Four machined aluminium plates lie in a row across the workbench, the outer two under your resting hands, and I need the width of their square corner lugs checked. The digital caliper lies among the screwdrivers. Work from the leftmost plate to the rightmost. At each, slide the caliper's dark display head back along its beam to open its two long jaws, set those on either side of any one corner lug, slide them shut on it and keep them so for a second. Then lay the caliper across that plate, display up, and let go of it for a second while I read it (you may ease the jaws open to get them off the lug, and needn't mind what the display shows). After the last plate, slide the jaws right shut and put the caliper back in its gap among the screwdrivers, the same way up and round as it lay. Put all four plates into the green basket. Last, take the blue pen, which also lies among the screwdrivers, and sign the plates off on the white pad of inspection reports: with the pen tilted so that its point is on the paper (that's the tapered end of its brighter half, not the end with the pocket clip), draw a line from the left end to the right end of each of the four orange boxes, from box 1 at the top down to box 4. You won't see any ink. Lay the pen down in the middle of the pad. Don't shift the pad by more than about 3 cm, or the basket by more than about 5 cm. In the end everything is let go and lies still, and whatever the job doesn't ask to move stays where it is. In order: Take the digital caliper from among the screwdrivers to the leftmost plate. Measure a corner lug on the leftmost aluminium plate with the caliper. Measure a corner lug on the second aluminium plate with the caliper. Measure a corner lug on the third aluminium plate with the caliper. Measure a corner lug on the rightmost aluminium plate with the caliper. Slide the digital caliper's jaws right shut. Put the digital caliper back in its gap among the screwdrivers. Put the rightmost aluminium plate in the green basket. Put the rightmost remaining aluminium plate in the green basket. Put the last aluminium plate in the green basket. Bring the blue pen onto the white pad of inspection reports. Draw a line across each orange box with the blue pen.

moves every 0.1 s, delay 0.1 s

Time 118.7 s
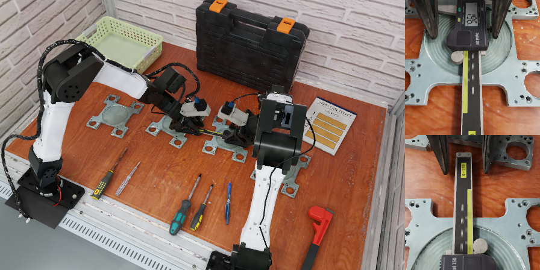C553 R520718413431570521529500596055 L499718417572566479472500404035

L501498500
L501498500
L501498500
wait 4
R500500500500500500465 L500499500500501500465
R500500500500500500465 L500498500500501500465
R500500500500500500481 L500499500500501500485
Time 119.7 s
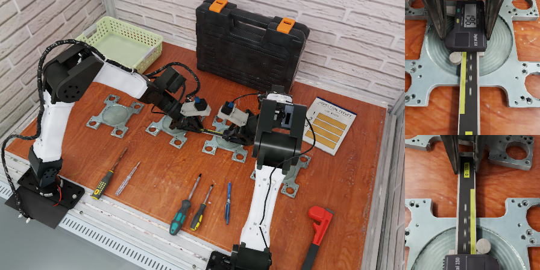C553 R520718413431570521529500596038 L499718417572566479472500404016

R501500501501500500485 L500499499499501499485
R501500501501500500485 L500499500499500499485
R501500501501500500485
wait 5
L501499498
L501499498
hold
R500492499 L500492499
R500485498499500501490 L500484499500500500490
R499471495 L500470496499501500490
R499457493499501501490 L500456493
